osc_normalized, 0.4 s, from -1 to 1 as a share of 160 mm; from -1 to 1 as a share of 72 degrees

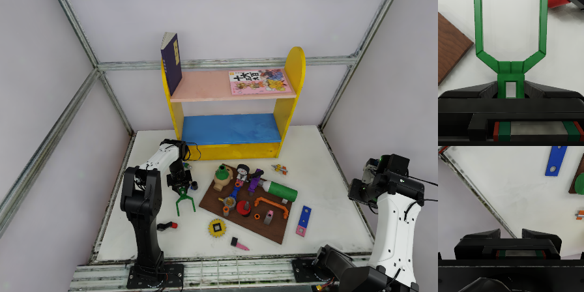R 189 -425 220, 36 -23 -91, 48 87 -3, 32. L 309 224 71, -25 -5 -97, -24 97 2, 27. Camera -118 62 877, 65 -1 -76, -3 -100 -2

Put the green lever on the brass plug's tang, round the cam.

[0.000, 0.000, 0.000, 0.000, 0.000, 0.000, 0.31, -0.110, -0.487, 0.270, -0.002, -0.027, 0.333, 0.67]
